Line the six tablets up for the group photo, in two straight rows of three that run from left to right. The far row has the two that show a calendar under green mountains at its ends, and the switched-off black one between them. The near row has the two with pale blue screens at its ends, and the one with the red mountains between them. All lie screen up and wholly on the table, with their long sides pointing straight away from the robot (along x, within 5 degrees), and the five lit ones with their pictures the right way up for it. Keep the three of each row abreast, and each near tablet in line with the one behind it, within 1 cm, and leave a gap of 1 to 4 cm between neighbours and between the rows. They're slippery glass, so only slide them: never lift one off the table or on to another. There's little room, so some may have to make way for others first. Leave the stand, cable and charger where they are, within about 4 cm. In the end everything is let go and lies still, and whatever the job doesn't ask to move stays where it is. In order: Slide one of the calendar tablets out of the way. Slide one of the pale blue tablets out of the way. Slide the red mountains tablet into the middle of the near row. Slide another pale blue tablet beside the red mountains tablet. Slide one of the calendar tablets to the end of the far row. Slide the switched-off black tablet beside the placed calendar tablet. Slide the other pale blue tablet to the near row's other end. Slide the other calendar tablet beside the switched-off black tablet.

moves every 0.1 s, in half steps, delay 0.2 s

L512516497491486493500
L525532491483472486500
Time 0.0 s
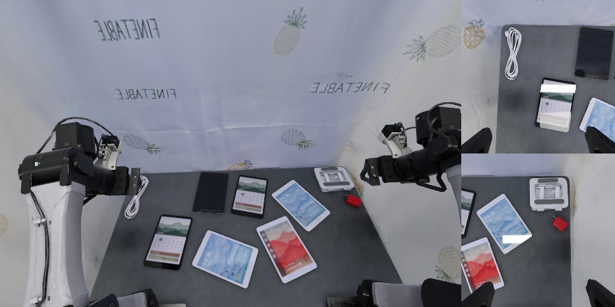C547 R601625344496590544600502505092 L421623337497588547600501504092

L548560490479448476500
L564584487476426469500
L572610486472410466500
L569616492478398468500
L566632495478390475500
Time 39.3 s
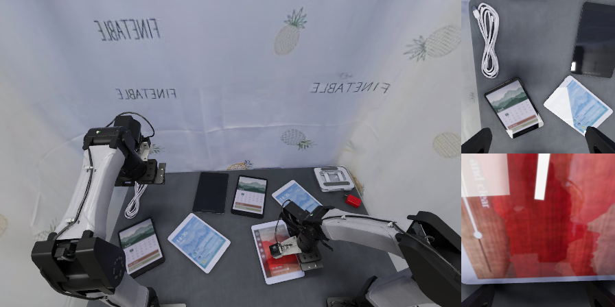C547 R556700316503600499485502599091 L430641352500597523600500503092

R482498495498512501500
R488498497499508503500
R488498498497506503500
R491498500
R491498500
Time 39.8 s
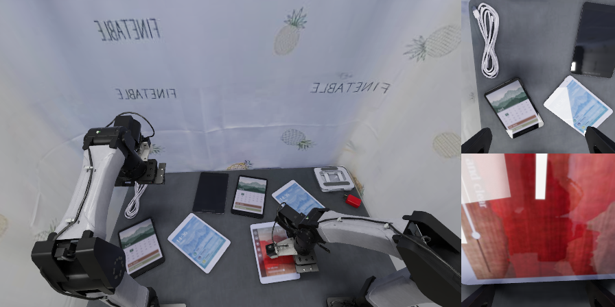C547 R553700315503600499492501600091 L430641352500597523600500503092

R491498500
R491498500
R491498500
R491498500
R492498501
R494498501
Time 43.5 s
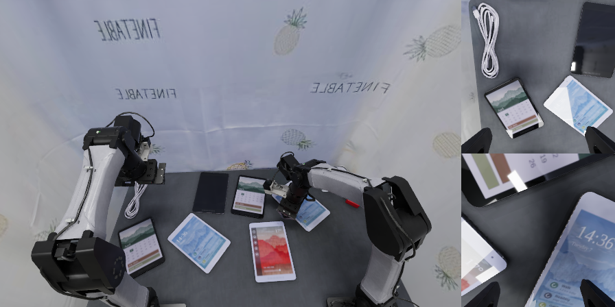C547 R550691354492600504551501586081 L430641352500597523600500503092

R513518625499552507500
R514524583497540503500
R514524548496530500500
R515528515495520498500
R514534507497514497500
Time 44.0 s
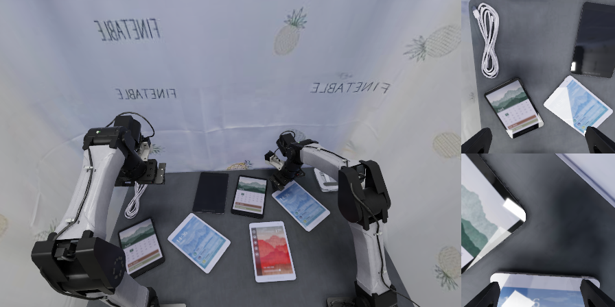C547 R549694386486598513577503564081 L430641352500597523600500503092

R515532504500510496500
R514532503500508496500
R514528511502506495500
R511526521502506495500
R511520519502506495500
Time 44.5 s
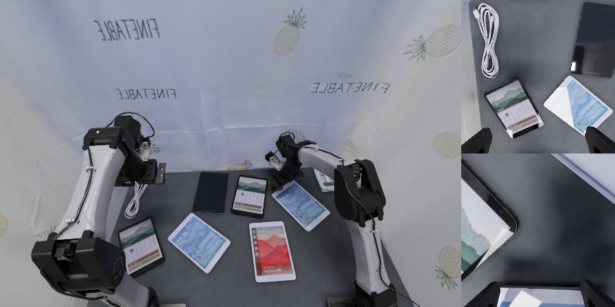C547 R549697386485598511579505561081 L430641352500597523600500503092

R511510521507504495500
R513506514507504495500
R514506511505504496500
R514506507504504494500
R515508504504504494500
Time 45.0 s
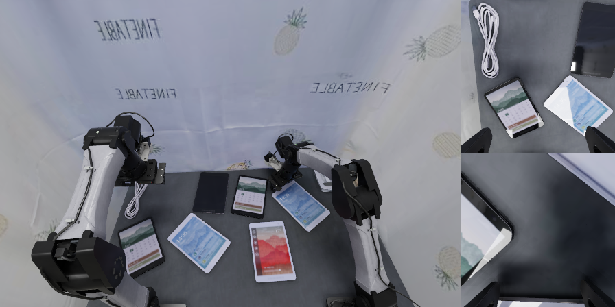C547 R548700388485598511579505561081 L430641352500597523600500503092

R515508504504504494500
R515508504504506494500
R516508502502506495500
R518508501502506495500
R518508501502506495500
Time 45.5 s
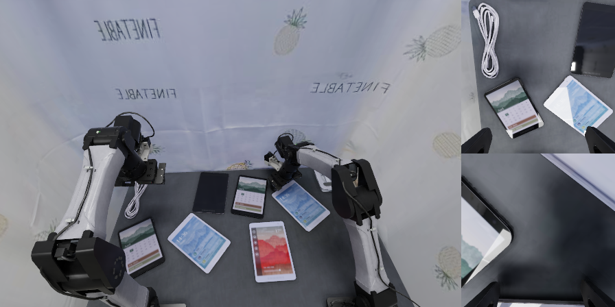C547 R548700388485598512579505561081 L430641352500597523600500503092

R516508502502506495500
R516506502502504495500
R516506502502504495500
R516506502502504495500
R516506502502504495500
R516506502502504495500
R515506500502504495500
R515506500502504495500
R515506500501504493500
R515506500499504494500
R513506501499504494500
R513506501500504496500
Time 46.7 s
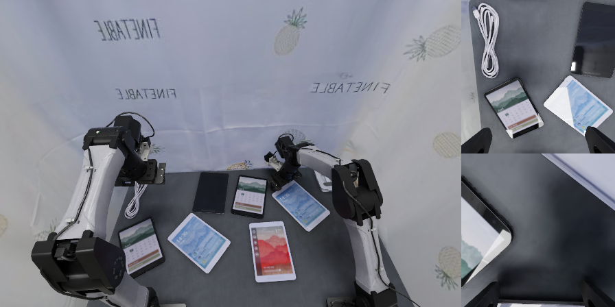C547 R548700388485598513579504561081 L430641352500597523600500503092

R513506501500504496500
R513506501499504494500
R512504502500504496500
R509504500
R509504500
R509504500
R509504500
R511504500
R511504500
R511504500
R511506500
R513506499
R513506499
R513506499
R513506499499502494500
R513506499499502494500
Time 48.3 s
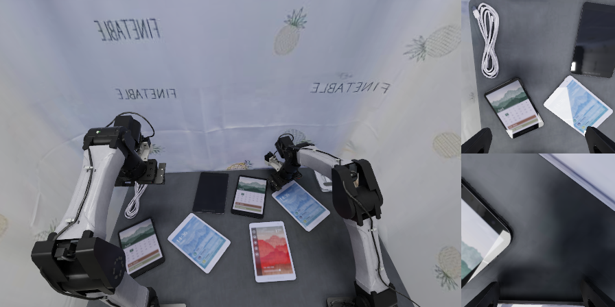C547 R548700388485598513580504560080 L430641352500597523600500503092

R513506499
R513506499
R510506498
R510504498
R507504497
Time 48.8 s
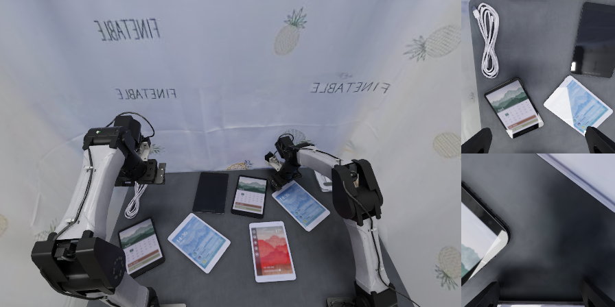C547 R548700388486598514580503560080 L430641352500597523600500503092

R507504497
R507504497
R507504497
R507504497
R507504497
R505504496
R505504496
R505504496
R503504497
R503504497
R503504497
R503504497
R503504497
R503502497
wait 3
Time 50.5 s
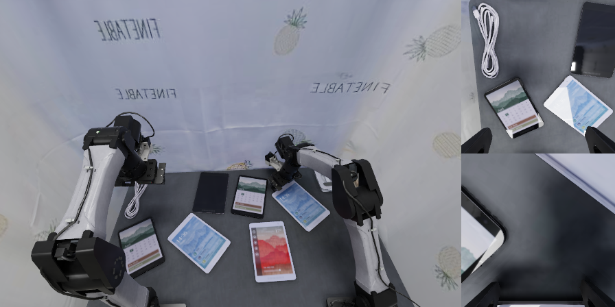C547 R549700389487598514580502560080 L430641352500597523600500503092

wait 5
R505502496
R508502492
R514504487498504501500
R522504482498508501500
R535504474497512499500
R542504466495516498500
R548504460494520496500
R550504454494522496500
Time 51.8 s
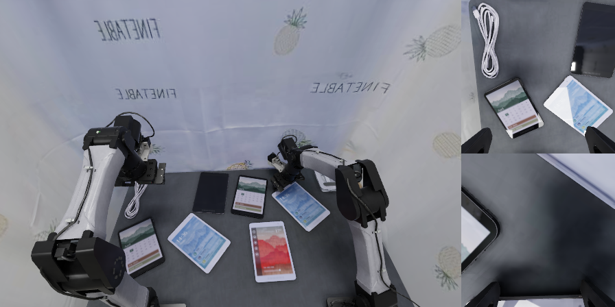C547 R552700388486598517582501557080 L430641352500597523600500503092

R551504447492522497500
R550504444492522497500
R547504443492524497500
R544504441492524497500
R542504440490524498500
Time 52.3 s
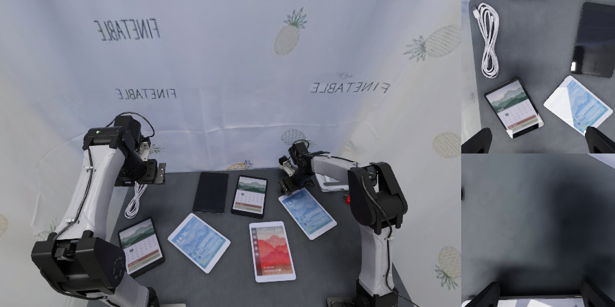C547 R561700381488597520589501545080 L430641352500597523600500503092

R541504439490524498500
R540504437490524498500
R539504433490524498500
R500500500500500500500
R500500500500500500500
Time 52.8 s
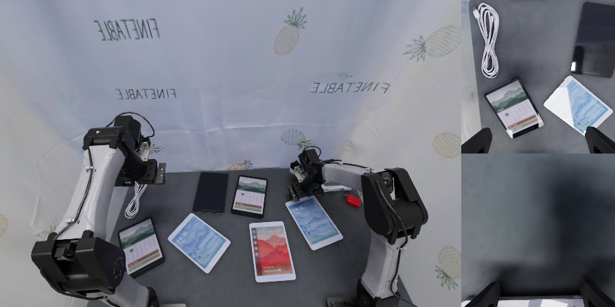C547 R568700374491597521594501533080 L430641352500597523600500503092

R486498519
R486498517
R486476517
R486454513
R485438515
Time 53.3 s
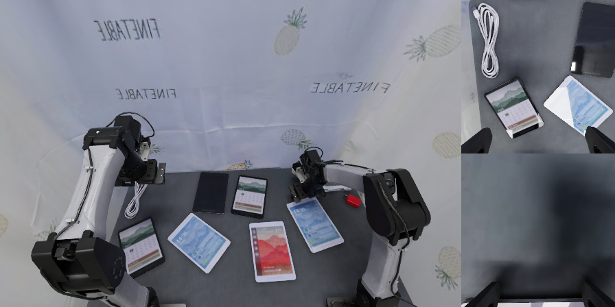C547 R569700373492598521595502530080 L430641352500597523600500503092

R485426520505496502500
R483434521508496503500
R483442521510496502500
R483450521512496503500
R482450523513494505500
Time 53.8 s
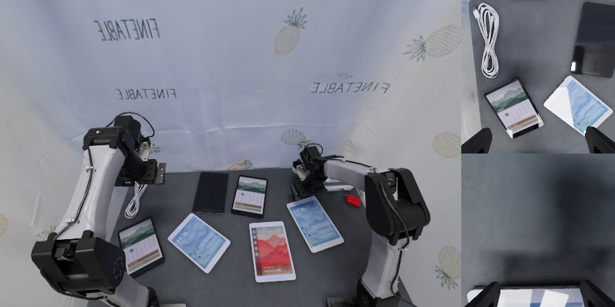C547 R569697372493598516595502530080 L430641352500597523600500503092

R481448528515494504500
R481448528515494504500
R481448528515494504500
R480448528515494504500
R480448530515494504500
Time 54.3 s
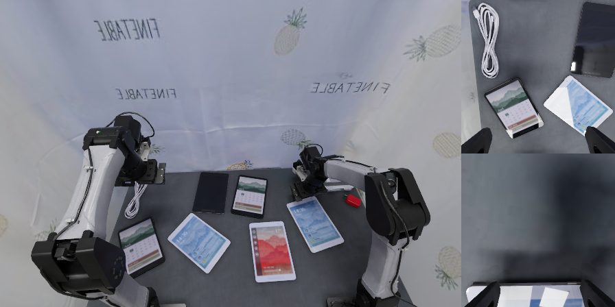C547 R570697371494599515596502529080 L430641352500597523600500503092

R480448530516494506500
R480448530518494505500
R480448530516494506500
R480450530516494506500
R500500500500500500500
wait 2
R492492506
R486476513508496503500
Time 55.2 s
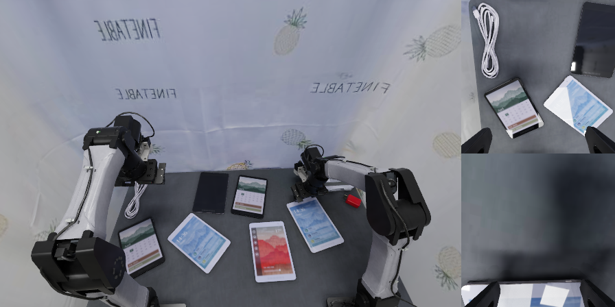C547 R571698370495599513596501528080 L430641352500597523600500503092

R483452521516496506500
R482440523520496506500
R482442523520496506500
R482444523518496507500
R483452521516496506500
R483458516513496505500
R482458519513496505500
